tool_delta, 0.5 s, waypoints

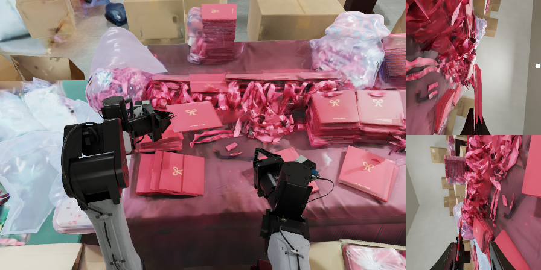R 147 580 423, -15 27 95, 13 96 -25, 40. L -89 595 593, 83 13 54, 3 -98 20, 3. Camera 749, 0 76 65, 100 0 0

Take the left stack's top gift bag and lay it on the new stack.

R457493521500503498501 L464499538500503495497
